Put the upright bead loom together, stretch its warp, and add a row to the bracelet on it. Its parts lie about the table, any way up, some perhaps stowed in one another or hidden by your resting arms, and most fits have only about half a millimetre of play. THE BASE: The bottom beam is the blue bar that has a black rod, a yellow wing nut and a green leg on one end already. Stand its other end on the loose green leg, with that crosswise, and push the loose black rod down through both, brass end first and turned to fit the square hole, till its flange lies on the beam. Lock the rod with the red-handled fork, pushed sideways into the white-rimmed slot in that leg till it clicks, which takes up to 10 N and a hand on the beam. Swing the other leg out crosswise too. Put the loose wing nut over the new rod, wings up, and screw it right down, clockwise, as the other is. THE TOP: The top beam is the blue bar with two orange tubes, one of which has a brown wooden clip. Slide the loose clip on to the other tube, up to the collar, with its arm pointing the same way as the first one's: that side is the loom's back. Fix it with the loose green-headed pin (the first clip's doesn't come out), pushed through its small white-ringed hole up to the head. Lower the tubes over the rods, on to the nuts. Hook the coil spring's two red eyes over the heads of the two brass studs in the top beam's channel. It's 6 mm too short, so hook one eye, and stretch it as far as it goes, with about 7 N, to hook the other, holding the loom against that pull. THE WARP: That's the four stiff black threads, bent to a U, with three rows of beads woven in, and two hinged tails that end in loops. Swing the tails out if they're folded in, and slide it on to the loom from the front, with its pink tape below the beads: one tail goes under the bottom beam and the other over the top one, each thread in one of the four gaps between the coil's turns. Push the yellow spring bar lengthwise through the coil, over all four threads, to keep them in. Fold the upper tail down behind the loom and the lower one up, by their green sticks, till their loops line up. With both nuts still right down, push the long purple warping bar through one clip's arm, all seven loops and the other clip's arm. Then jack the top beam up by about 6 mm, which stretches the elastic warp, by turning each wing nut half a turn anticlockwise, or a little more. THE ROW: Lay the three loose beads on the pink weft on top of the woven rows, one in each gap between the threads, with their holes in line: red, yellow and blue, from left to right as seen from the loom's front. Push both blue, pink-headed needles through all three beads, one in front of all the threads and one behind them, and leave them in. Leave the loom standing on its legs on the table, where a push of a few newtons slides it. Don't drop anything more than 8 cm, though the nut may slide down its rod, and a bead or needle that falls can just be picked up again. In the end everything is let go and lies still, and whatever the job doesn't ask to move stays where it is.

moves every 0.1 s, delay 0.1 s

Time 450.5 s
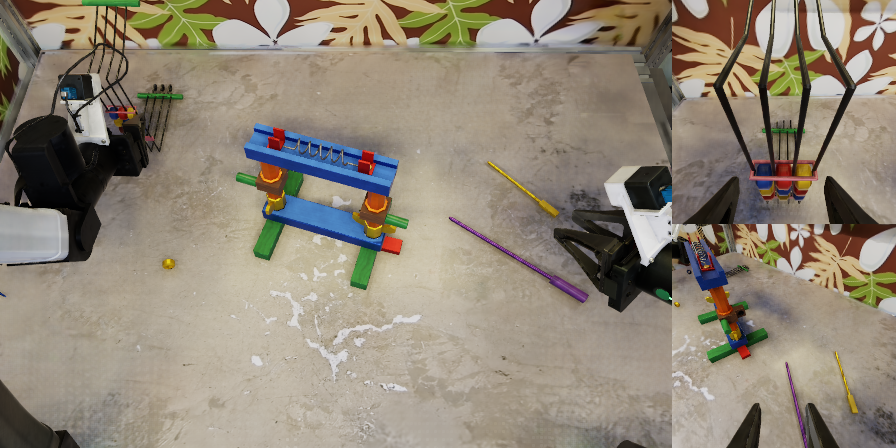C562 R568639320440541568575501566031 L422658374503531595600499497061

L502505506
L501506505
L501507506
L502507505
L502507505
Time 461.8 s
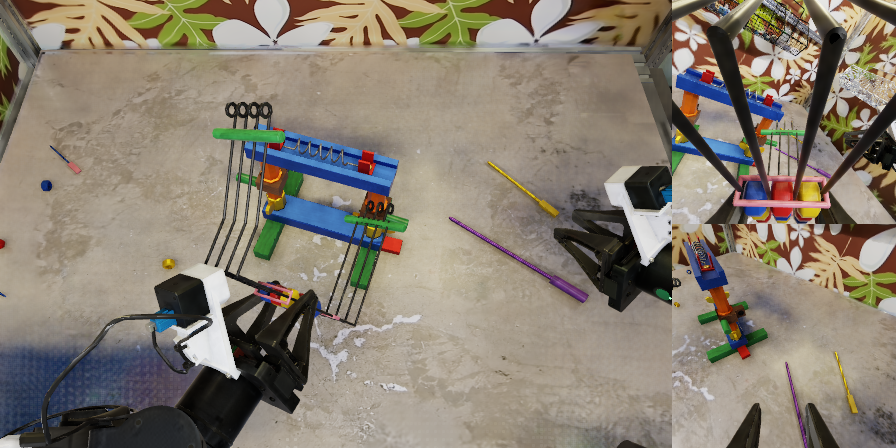C562 R568639320440541568575501566031 L494625293548510587580454461043

L491535507502495521490
L488537506503495523490
L485539507503495524490
L483539508502495525490
L482539510501494525490
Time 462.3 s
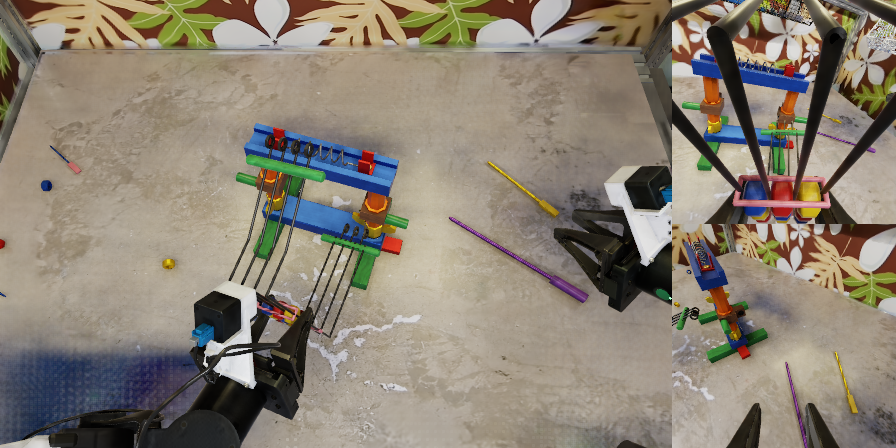C562 R568639320440541568575501566031 L491639295541520589590480463043

L484536514497493520490
L486533515494493514490
L489528515492493509490
L495518509493496504490
L500513507495498500490
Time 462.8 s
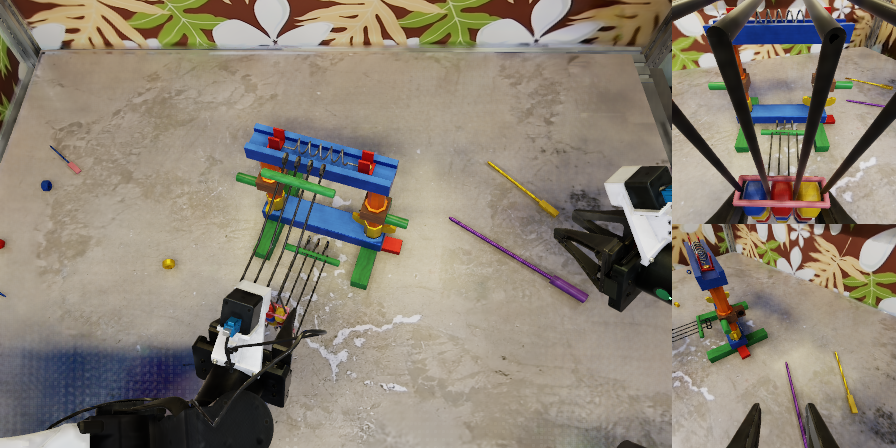C562 R568639320440541568575501566031 L485652299528533590595501470043

L504509507496499498490
L505508508497498497490
L506506508498498496490
L507504507499499494490
L506502508500499494490
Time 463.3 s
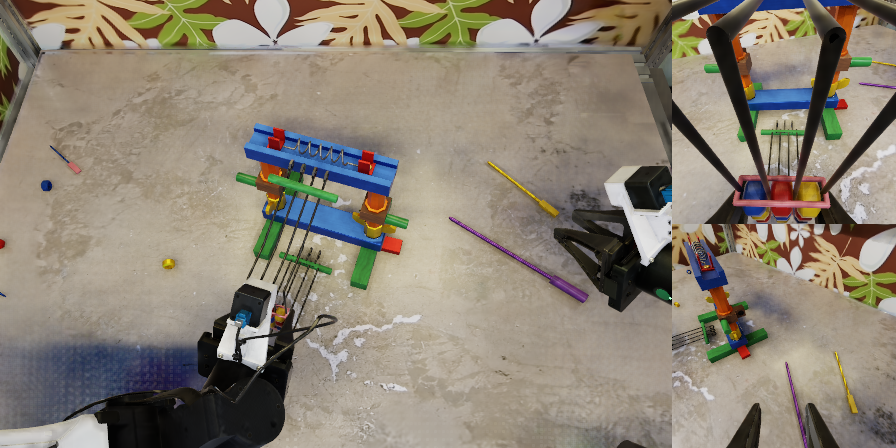C562 R568639320440541568575501566031 L484658301525539589595505471043

L505503507500499494490
L504504506500499495490
L503504504500499496490
L502501504500499497490
L501499503500499497490
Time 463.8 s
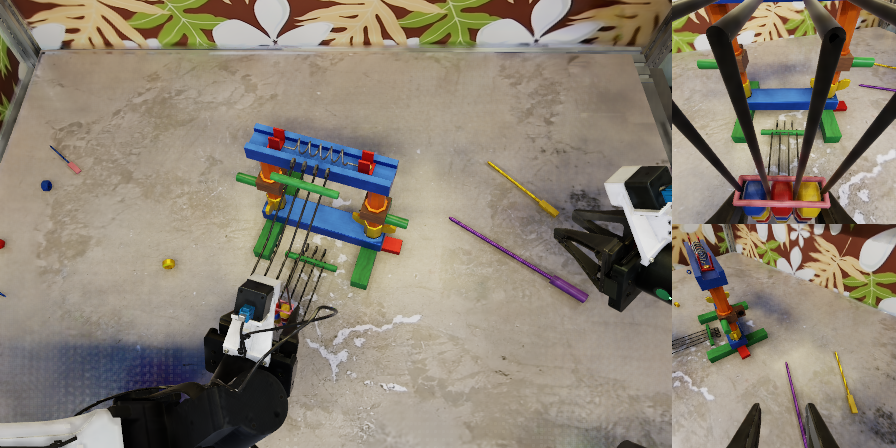C562 R568639320440541568575501566031 L486660303526539588596502471043

L501499503500499497490
L501499502
L501499502
L500500502
hold
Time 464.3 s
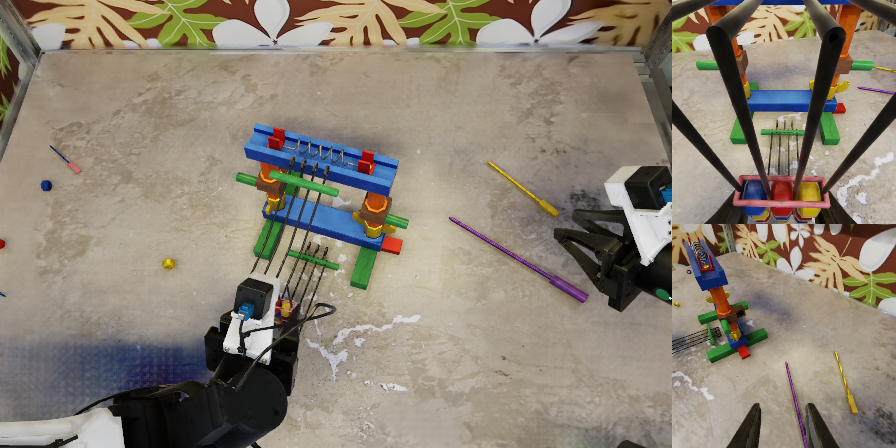C562 R568639320440541568575501566031 L486659303527538588596500471043

hold
hold
hold
hold
hold
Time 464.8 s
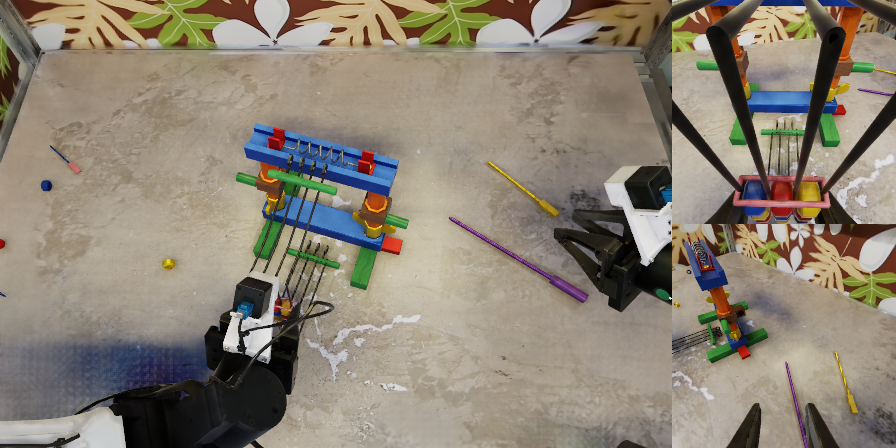C562 R568639320440541568575501566031 L486659303527538589596499472043

L501500503
L501500506
L502499508
L504497508
L506496508
L507495509
L509494510
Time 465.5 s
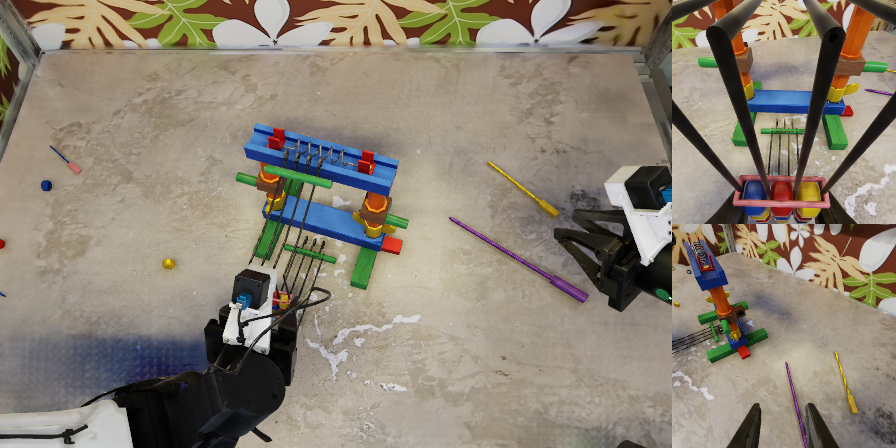C562 R568639320440541568575501566031 L485661306525539589596499473043

L510492510
L511491510
L511490510
L511490511
L511490511502502499490
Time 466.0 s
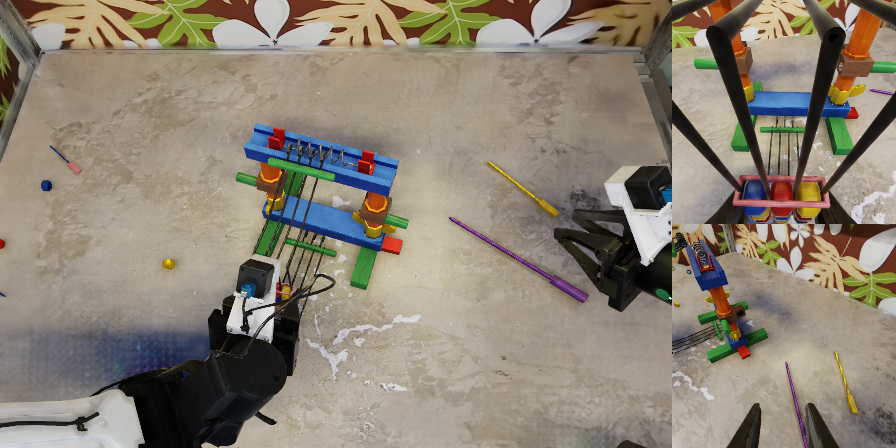C562 R568639320440541568575501566031 L485662309525540588596500473043

L512490511503502499490
L512490511503502499490
L512490511502502499490
L511489511502501498490
L511489511502501498490
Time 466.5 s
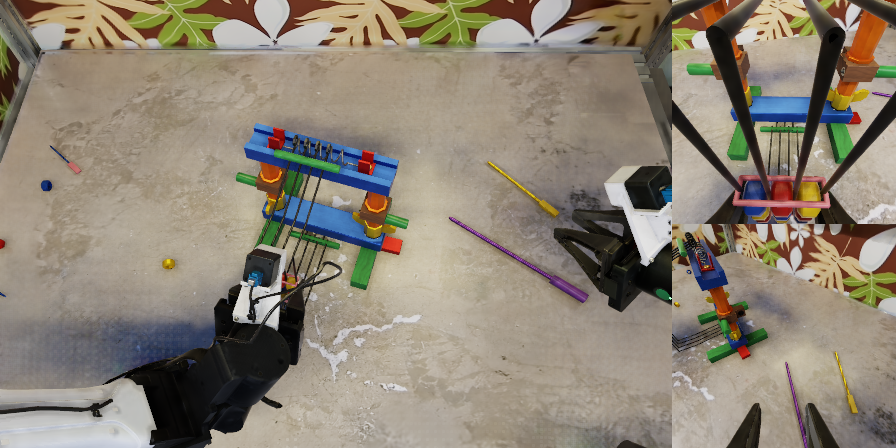C562 R568639320440541568575501566031 L487662312525540588596500473043

L511490512502502499490
L511490512
L511489512502502499490
L512489511503502498490
L511490512503502498490
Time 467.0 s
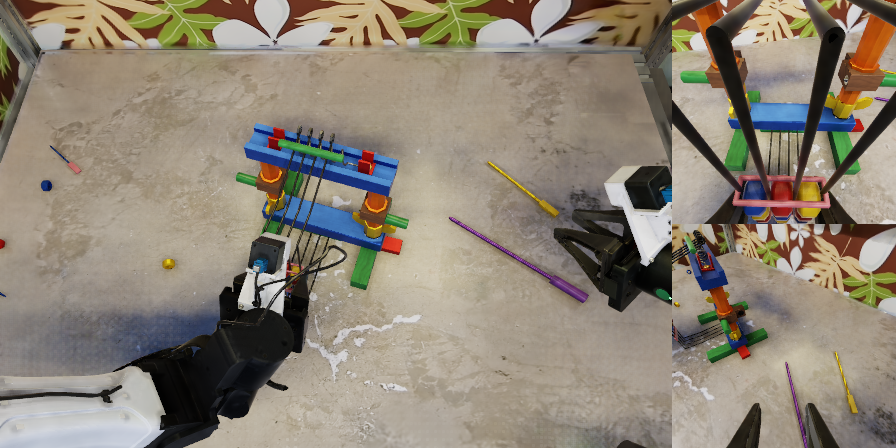C562 R568639320440541568575501566031 L488661316525540588596500473043

L511490512
L511490512
L511489512
L511489512
L511489512
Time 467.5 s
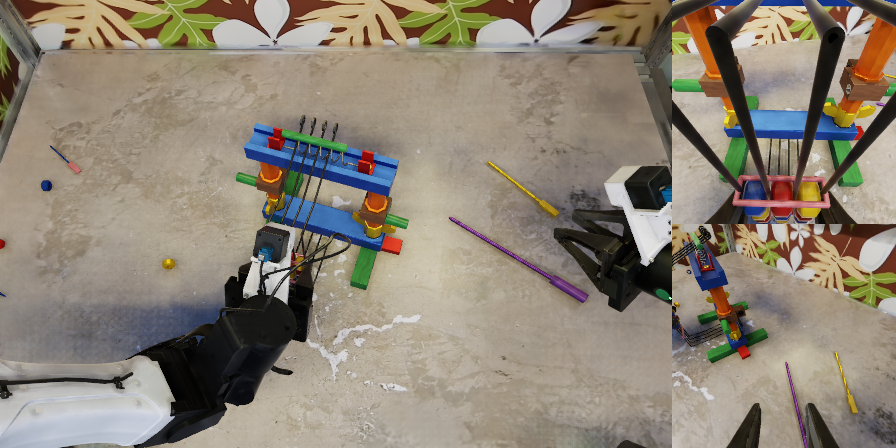C562 R568639320440541568575501566031 L489661319525540588596500473043

L511489512
L511490512
L511491512
L511491512
L512490511
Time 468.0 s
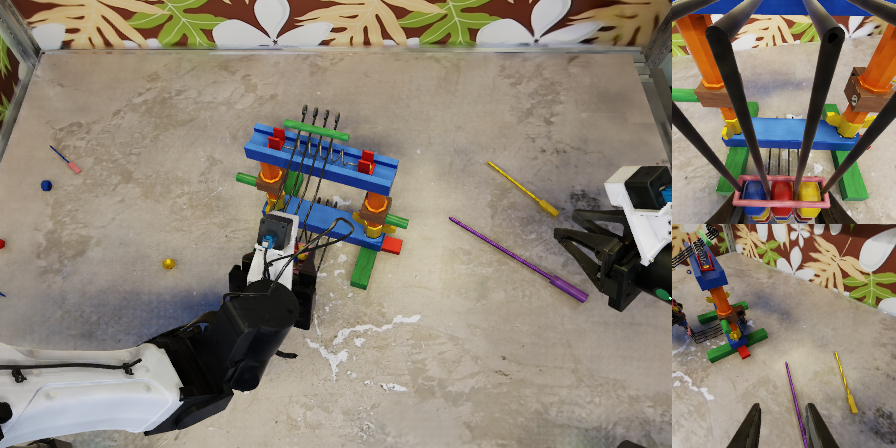C562 R568639320440541568575501566031 L490661323525539589596499474043

L511490508
L510491506
L509492504
L509492504
L508492503
L509492503
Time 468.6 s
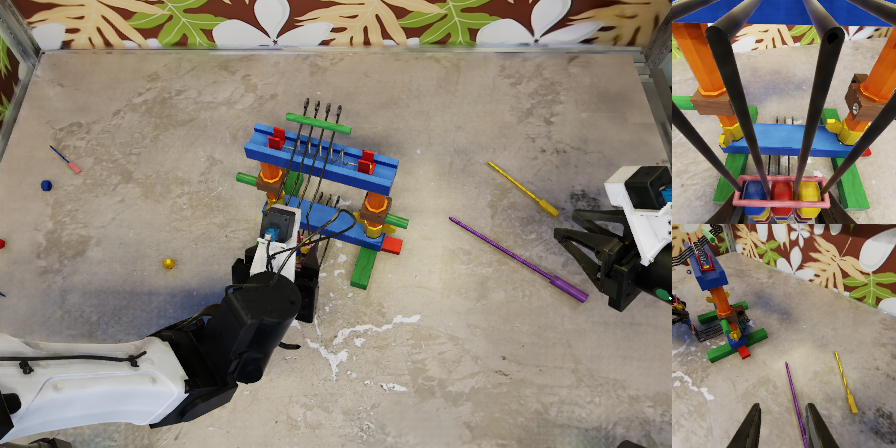C562 R568639320440541568575501566031 L491660324525539589596499474043

L508493503
L505496501
L502499500
hold
hold
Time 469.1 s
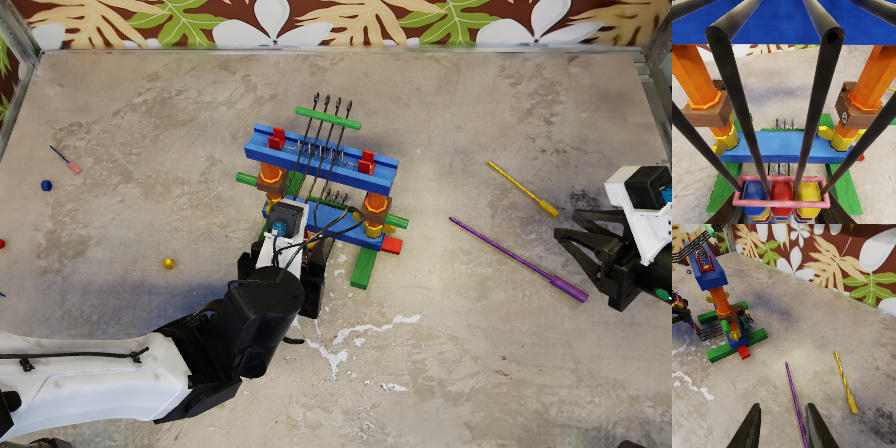C562 R568639320440541568575501566031 L493659325527538589596500471043

hold
L500499503
L500499506
L501499508
L501498508
L501498508
L502498509
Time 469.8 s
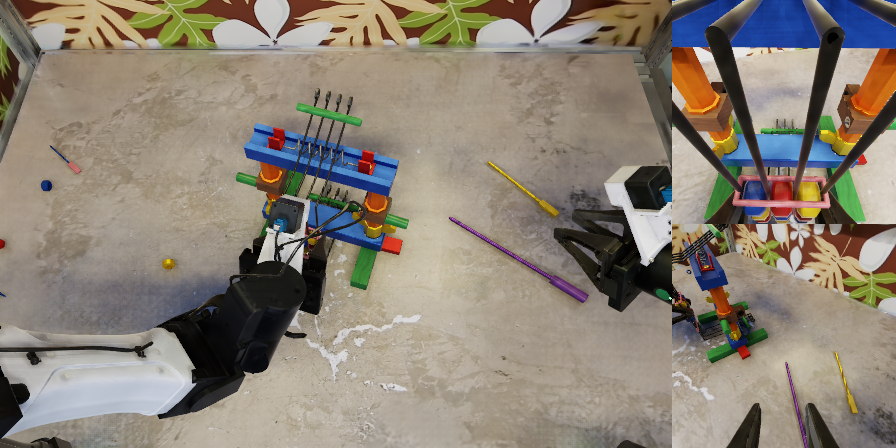C562 R568639320440541568575501566031 L493659327527538589596499471043

L503499510
L502499508
L502499508
L501500508
L502500510
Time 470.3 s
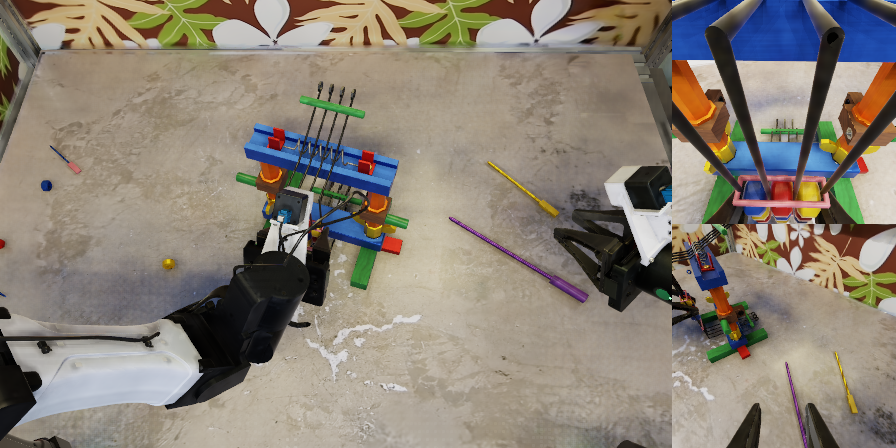C562 R568639320440541568575501566031 L494658330527537589596499471043

L502500508
L502500508
L501500508
L502500509
L501500508
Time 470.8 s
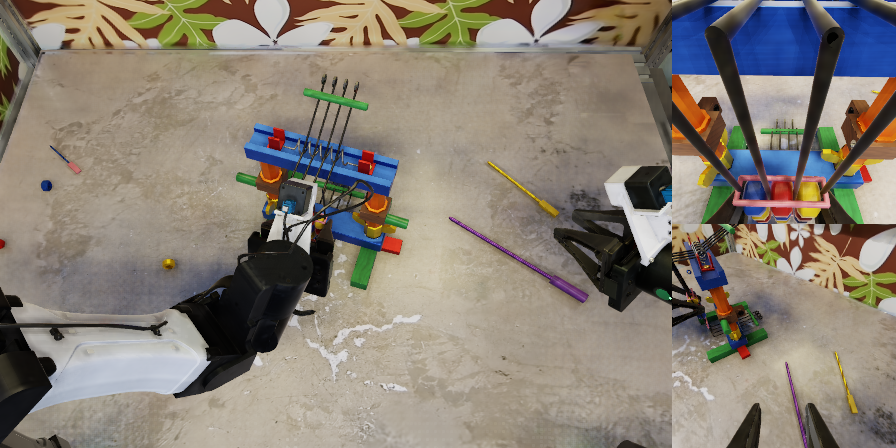C562 R568639320440541568575501566031 L495658332527537589596499471043

L501500508
L501500509
L502500510
L501500508
L501500508
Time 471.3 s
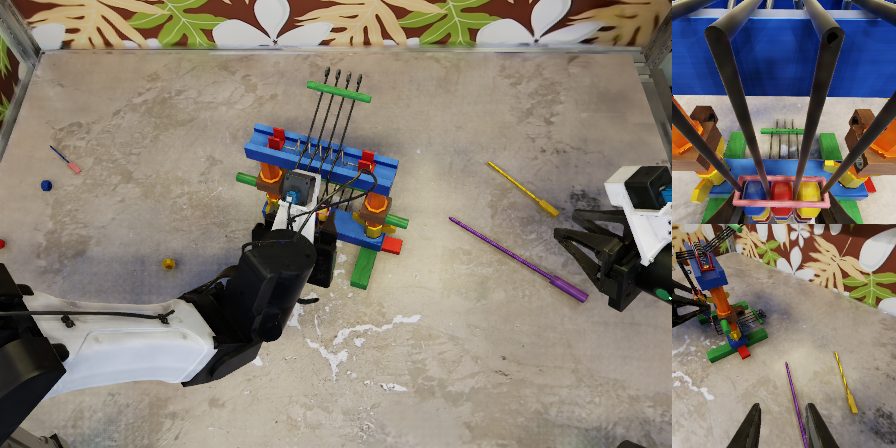C562 R568639320440541568575501566031 L496658335527537589596499471043

L501500508
L502500510
L501500508
L500501505
L499502502
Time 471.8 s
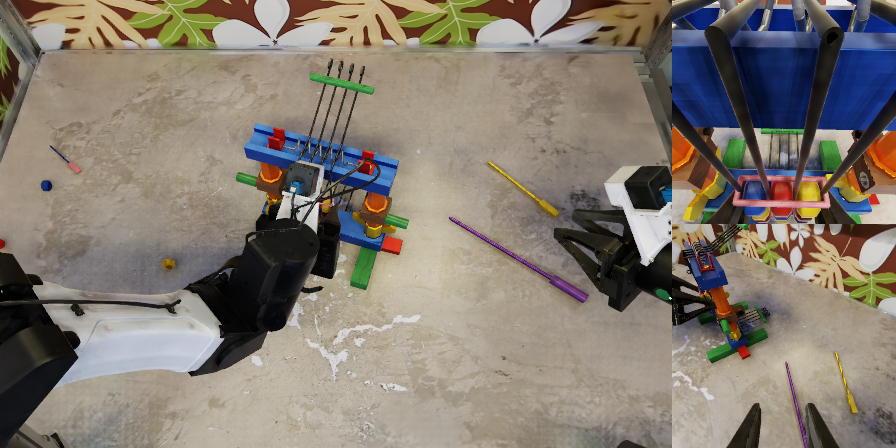C562 R568639320440541568575501566031 L497658338527537589596499471043

L499502501
L499502501
L499501502
L499501501
L499501501
L499502500
L499502500
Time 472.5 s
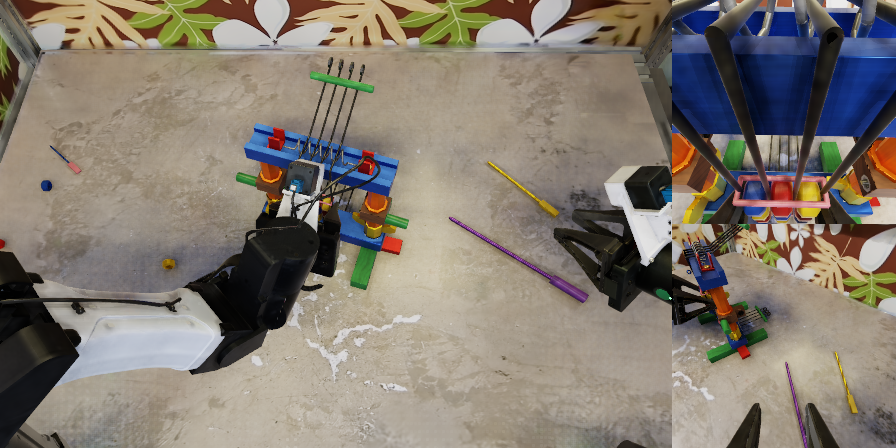C562 R568639320440541568575501566031 L497658338527537589596499471043

L499502500
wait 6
L499501500500500501515
L499500500500500501515
L499500500500500501514
hold
hold
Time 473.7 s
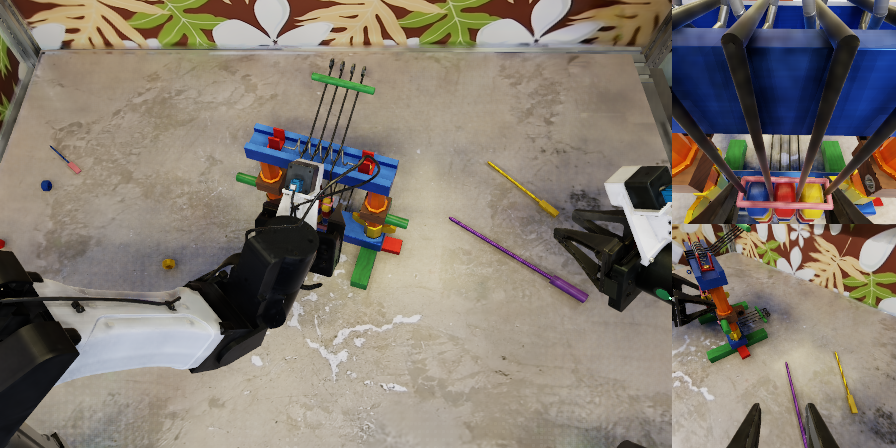C562 R568639320440541568575501566031 L497658339527538589596499471056

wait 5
R499512500493496501500 L500497495
R499525499486492503500 L498496490
R498533497481488505500 L496494487
R495535492480486507500 L494492484
R492531487482485509500 L493492482
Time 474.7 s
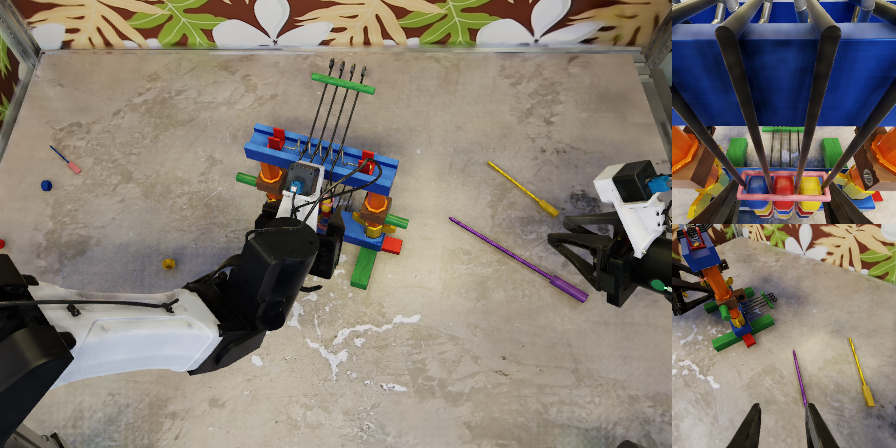C562 R569647321434549557571514569031 L496658337527538588596500471056

R490527486483484510500 L491494481
R491524487484485512500 L490496481
R493522488485486512500 L490496481
R498518494490490509500 L478493484499501500500
R502515499494494506500 L465491486498504500500
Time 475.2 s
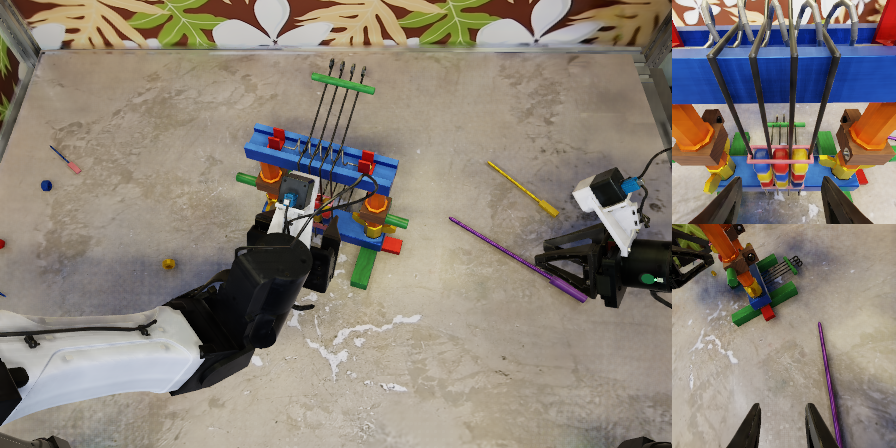C562 R568660320422553533556536575031 L495655332528537589595501470056

R503509501498497503500 L465493488498505500500
R509508509502500499500 L464493490498508500500
R515510516504502495500 L467496487498511501500
R517511518505503493500 L470500486497512502500
R523512524506505490500 L470498485497513502500
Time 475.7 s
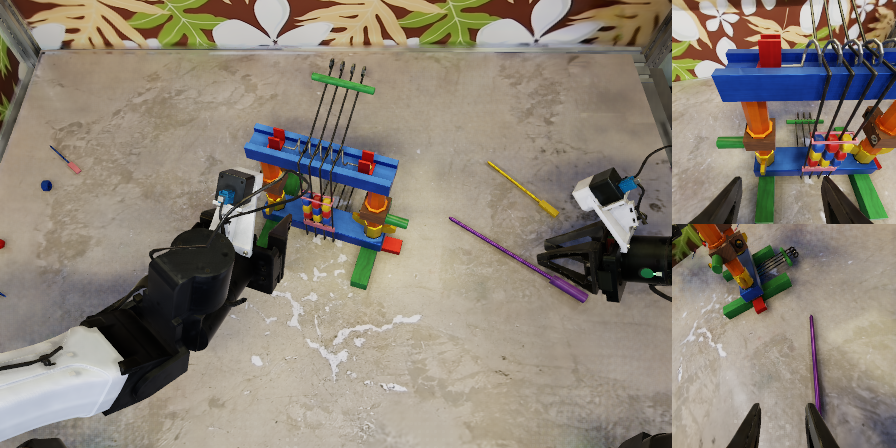C562 R572665324422553532555534577031 L479649329531536588594499467056

R527513527507507488500 L472499484497515502500
R526512526506508489500 L475503483496514503500
R528512529507509488500 L475504481496515503500
R530511532508510488500 L476505480495517503500
R526510526506509490500 L480508481495515502500
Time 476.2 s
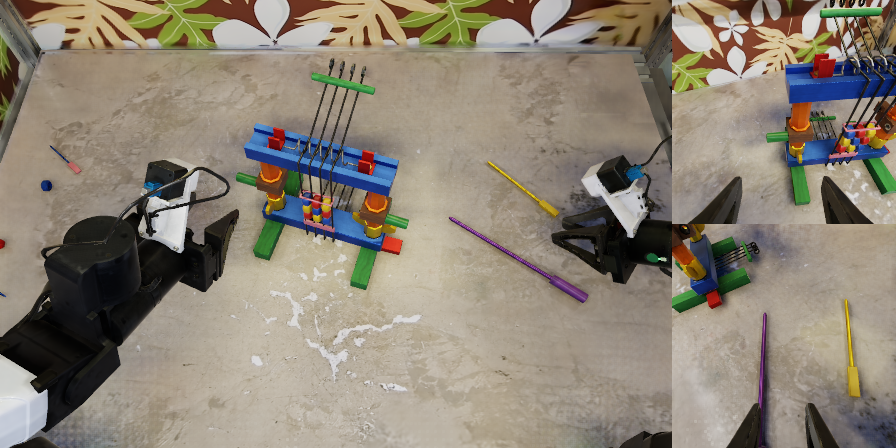C562 R580668334433559545564516575031 L464643328538536586591501460056

R524513528506510491500 L481506480495516502500
R521516530506510491500 L481506479494518502500
R516515524504508493500 L486505482495515501500
R510512513501505496500 L488497483497516500500
R504508505499503498500 L493492484499517499500
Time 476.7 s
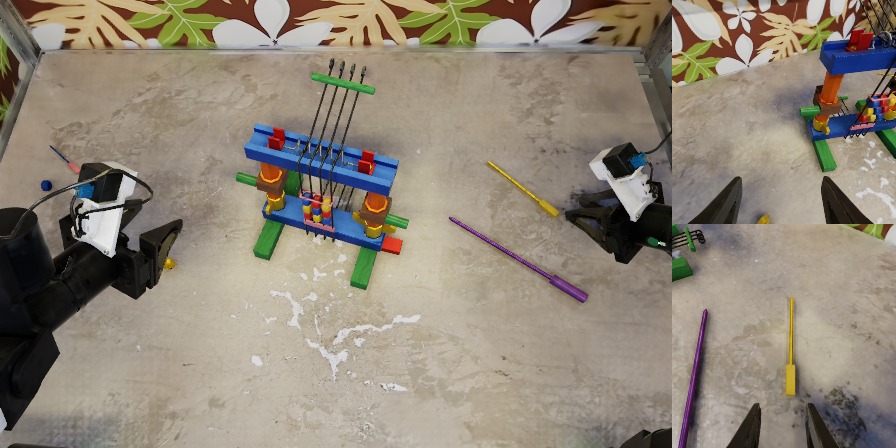C562 R589671344445560557572500569031 L450644325543541580588501452056

R500507500 L487489486500515498500
R499507499497501500500 L496491488501513498500
R498508498497501501500 L502494487500514498500
R497508497497501501500 L502496489500512498500
R497507497497501501500 L497494491500510498500
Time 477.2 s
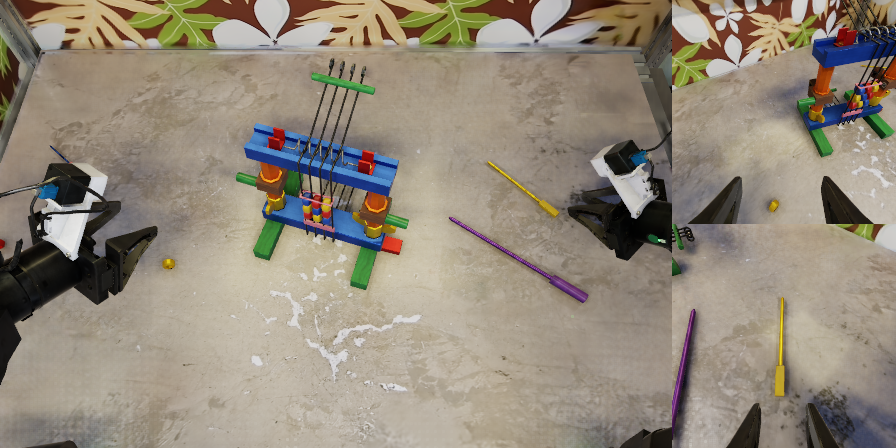C562 R590672346447561559573498568031 L444641322551542575583501444056

R497505497 L497494492500509498500
R498504497 L500494492500509498500
R499503497 L501495492500508498500
R499502498 L500495492500507498500
L499495493501507497500
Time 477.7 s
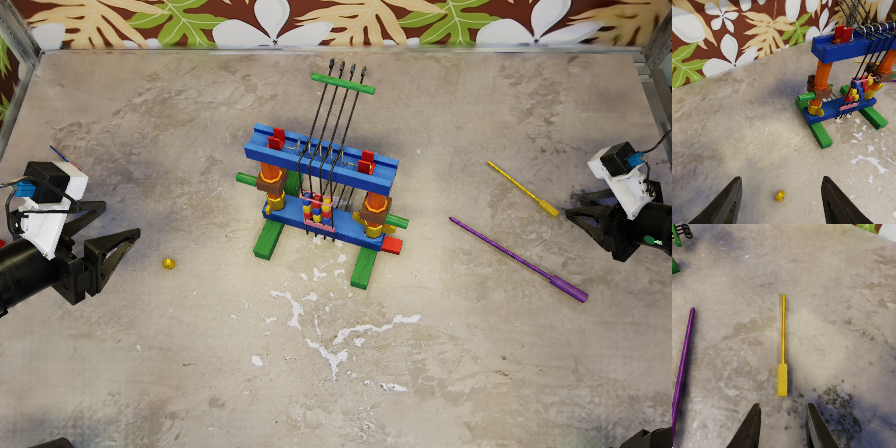C562 R589673345447562558574500567031 L440640321554543572580501440056

L501495494501506497500
L504496494501506497500
L507496494501505497500
L506495496501504497500
L505496496501503497500
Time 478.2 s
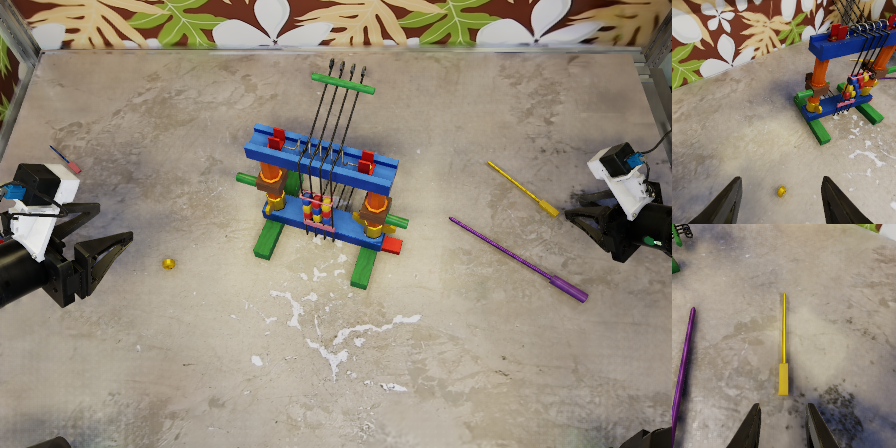C562 R589673345447562558574500567031 L438640320556543571578501438056

L505496497501503497500
L504496497500503498500
L503497498
L502498499
hold
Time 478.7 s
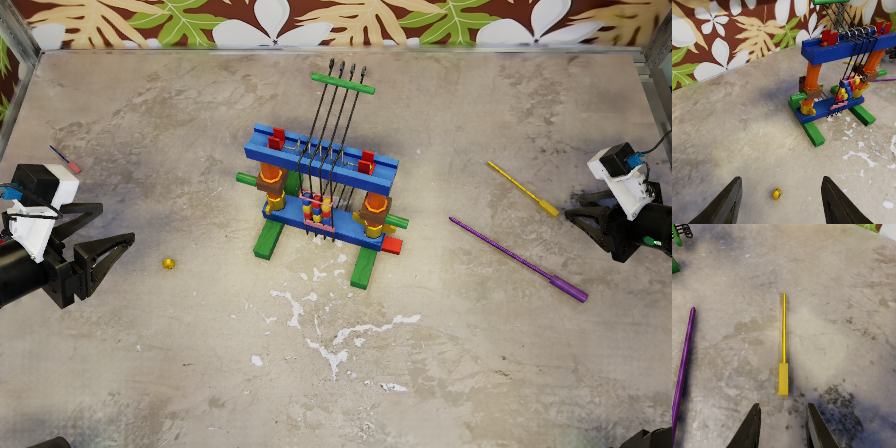C562 R589673345447562558574500567031 L439638319559541569576499435056

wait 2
R499503501
R498505502
R497506503
R497506505
R498505507
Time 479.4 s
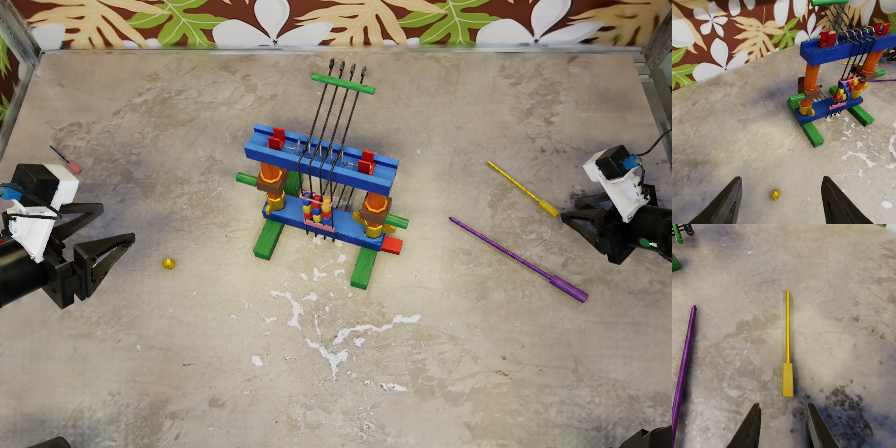C562 R588675345446562557573502568031 L440638319559541569576499435056

R499504507
R499504507
R499504507
R500504507
R499505508
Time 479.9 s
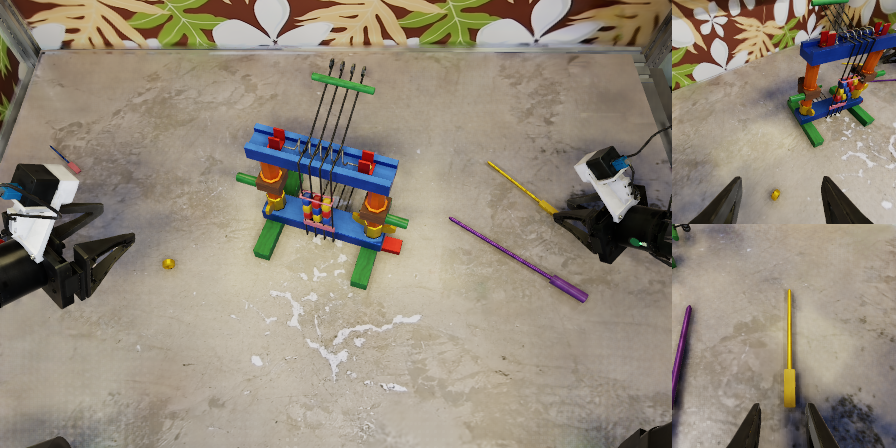C562 R586677346446562557573502568031 L440638319559541569576499435056

R499505508
R499505508
R500505507
R500505508
R500504507
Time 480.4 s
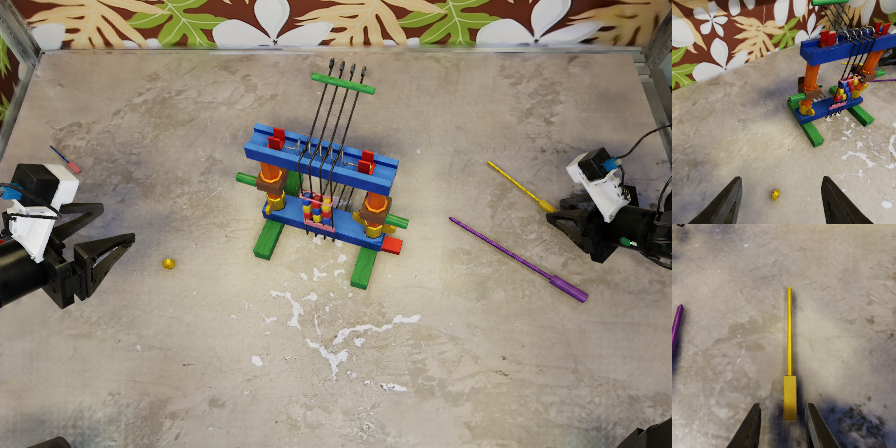C562 R585680348446562556573503568031 L440638319559541569576499435056

R499504507
R499504508
R500504508
R501503506
R502502504
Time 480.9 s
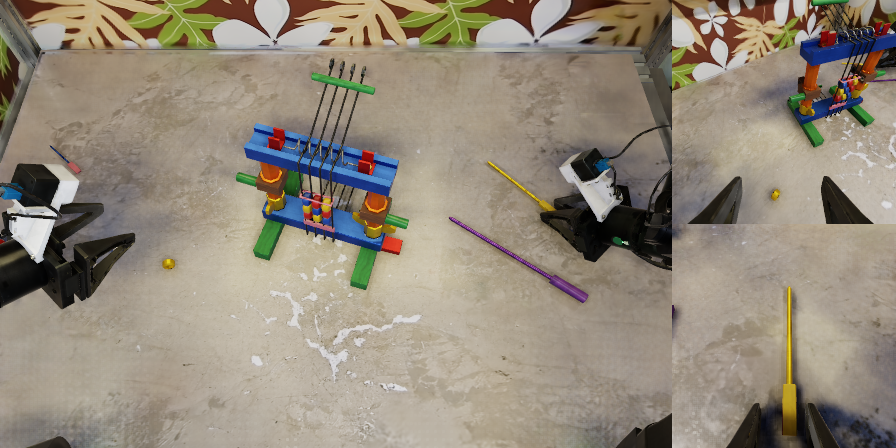C562 R584682349446562557573502568031 L440638319559541569576499435056

R502502503
R502502502
R501502502
R501502501
R501502501
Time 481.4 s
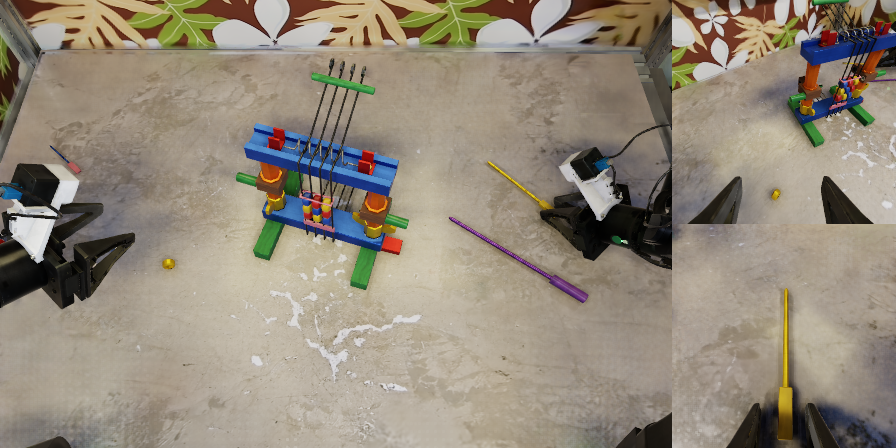C562 R584682350446561558574501568031 L440639319559542569576499435056

R501502500
R501502500
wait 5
R500501500
R500500500
R500500500500500500469
R500500500500500500469
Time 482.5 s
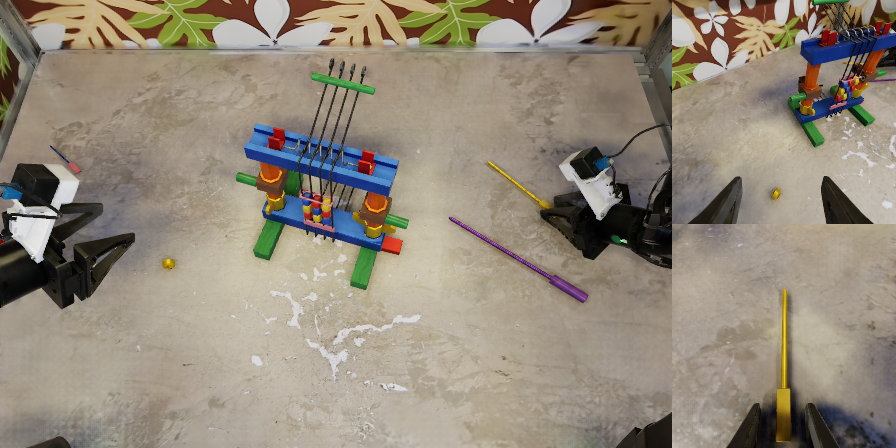C562 R584682351446561558574501568021 L439639319559542569576499435056

R501499500500500500488
R501500500500500500492
R501500500500500500491
R501500500500501500491
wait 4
R498483499500499499491
R494466498500497499491
R480451496502492498491
R467438496505485497491
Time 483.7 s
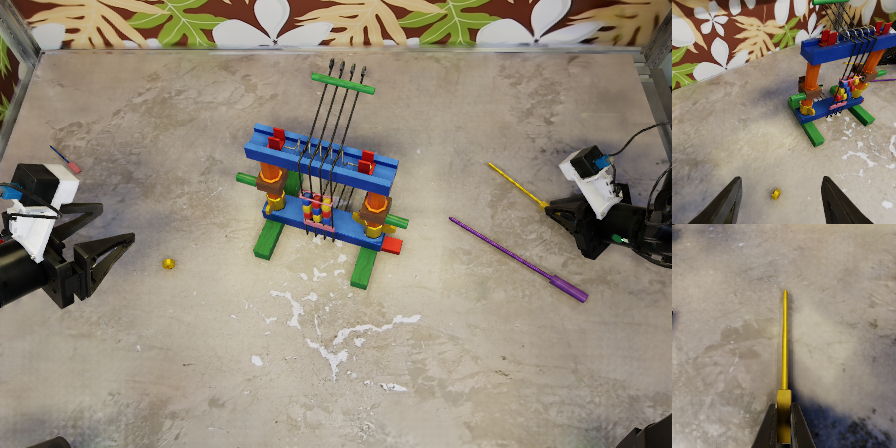C562 R583680349446563556574502567009 L439639319559542569576499435056

R456430494508480497491
R453430490509478497491
R454431483508479498491
R456432479508479499491
R460434476508480500491
